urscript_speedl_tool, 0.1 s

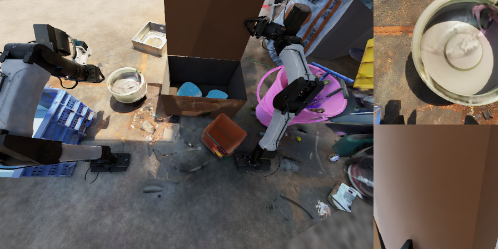R 317 326 690, -78 4 62, 62 17 77, 50. L -395 443 417, -1 85 53, 100 3 -2, 49. Camera 710, 4 92 39, 100 -5 0

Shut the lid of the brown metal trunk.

speedl(in_tool([0.000, 0.000, 0.000, 0.00, 0.00, 0.00]), a=5) # right
rq_move(120) # right
speedl(in_tool([0.006, 0.010, -0.018, -0.09, 0.06, 0.01]), a=5) # left
rq_move(121) # left
